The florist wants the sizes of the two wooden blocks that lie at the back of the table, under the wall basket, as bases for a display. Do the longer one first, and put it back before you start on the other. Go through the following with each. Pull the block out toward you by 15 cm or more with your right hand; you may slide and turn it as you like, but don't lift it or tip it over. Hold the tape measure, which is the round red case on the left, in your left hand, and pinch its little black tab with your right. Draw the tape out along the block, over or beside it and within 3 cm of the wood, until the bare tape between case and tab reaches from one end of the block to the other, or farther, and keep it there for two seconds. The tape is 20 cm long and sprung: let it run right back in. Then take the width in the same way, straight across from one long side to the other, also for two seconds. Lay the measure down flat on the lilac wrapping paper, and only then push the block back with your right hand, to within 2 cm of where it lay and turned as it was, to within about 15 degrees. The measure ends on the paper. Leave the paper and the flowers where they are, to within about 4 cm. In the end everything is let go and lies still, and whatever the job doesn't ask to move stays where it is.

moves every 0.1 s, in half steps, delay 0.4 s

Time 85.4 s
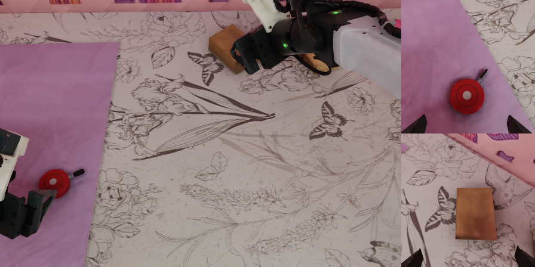C558 R514654394453568556578502563089 L424660328531567567591500458077

R501466504510500502500
R501466504510500502500
R501470504508500503500
R501482502
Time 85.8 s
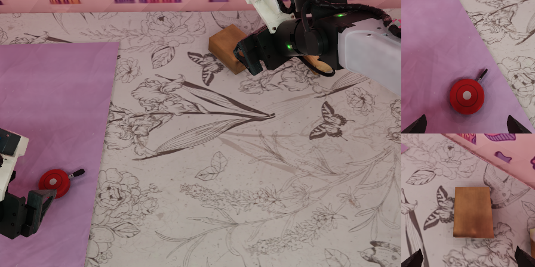C558 R515653394452567557578502563089 L424660328531567567591500458077

R503496500
R503508500
R502510499
R500508500
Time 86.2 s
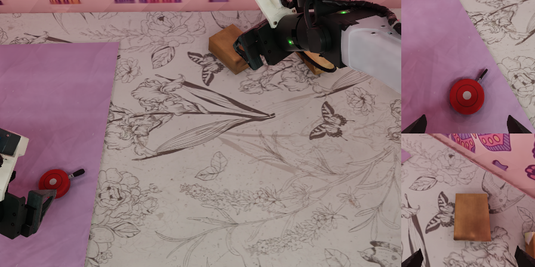C558 R514649395451564559577500563089 L424660328531567567591500458077

R500508500
R500506500
R500506500
R500506500
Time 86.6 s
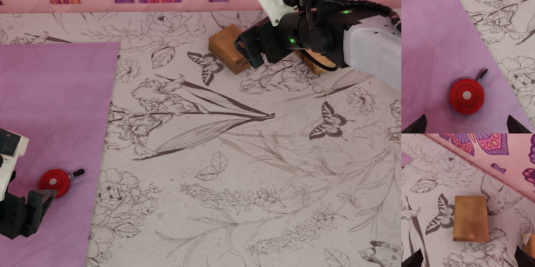C558 R515648395451563560578500563089 L424660328531567567591500458077

R500506500
R500506500
R500506500
R500506500
R500506500
R500506500
R500506500
R500506500
R500506500
R500506500
R500504500
R500506500
R500504500
R500504500
R500504500
R500504500
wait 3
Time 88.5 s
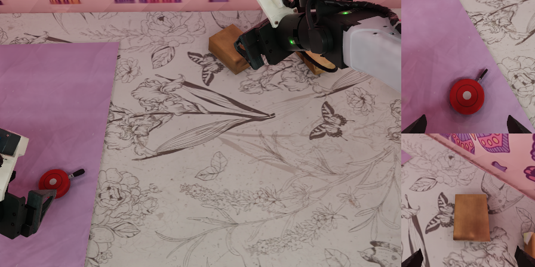C558 R515649395451564559577500563089 L424660328531567567591500458077

done
